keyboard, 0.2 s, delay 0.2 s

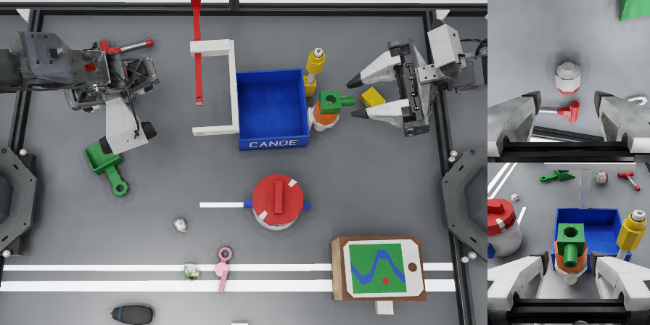R 179 679 313, -93 37 -7, -8 -1 100, 45. L -237 751 365, -11 94 32, -94 1 -34, 56. Camera 821, -1 96 29, 100 1 0

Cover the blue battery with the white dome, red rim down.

L> f4 w1
